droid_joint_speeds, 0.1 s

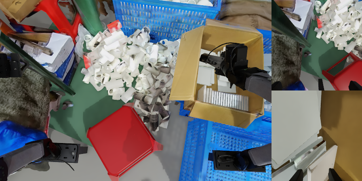R joints 13 102 58 -5 21 -71, 446 -351 71, 68 -20 -71, 69 -16 70, 37. L joints 13 76 99 -83 7 11, 277 447 311, 50 0 -87, 2 -100 1, 92. Camera 46 27 794, 31 3 -95, 4 -100 -2

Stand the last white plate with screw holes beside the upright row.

[0.01, 0.09, 0.06, 0.00, 0.01, 0.01, 0.58, 0.00, 0.00, 0.00, 0.00, 0.00, 0.00, 0.00]
